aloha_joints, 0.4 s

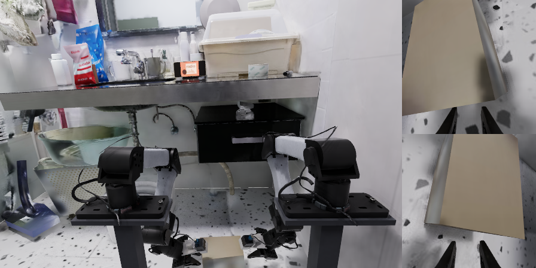R joints 5 193 66 58 -41 -99, 238 -98 105, 21 67 -71, 88 19 44, 29. L joints -7 200 64 74 40 84, 211 97 98, 28 -67 -69, -92 2 -40, 30. Camera -406 6 760, 96 8 -27, 7 -100 -6
[-0.114, 3.494, 1.113, 1.291, 0.691, 1.460, 0.31, 0.079, 3.362, 1.146, 1.006, -0.716, -1.735, 0.31]

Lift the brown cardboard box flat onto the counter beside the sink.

[-0.122, 3.470, 1.120, 1.316, 0.714, 1.464, 0.32, 0.097, 3.360, 1.144, 1.012, -0.744, -1.743, 0.32]
